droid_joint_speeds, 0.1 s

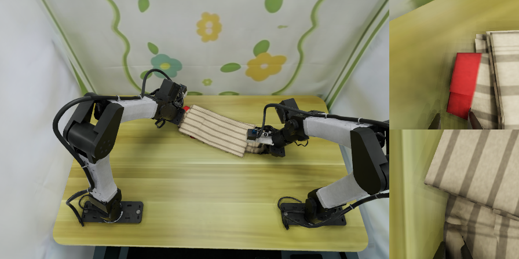R joints 16 88 40 -33 -26 -67, 226 -187 19, 3 46 -89, 100 -7 0, 12. L joints -28 108 61 -15 0 -1, 381 132 21, 44 -22 -87, -45 -89 0, 23. Camera -165 33 837, 51 3 -86, 2 -100 -2

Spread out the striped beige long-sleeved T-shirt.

[0.00, 0.00, 0.00, 0.00, 0.00, 0.00, 1.00, 0.00, 0.00, 0.00, 0.00, 0.00, 0.00, 0.76]
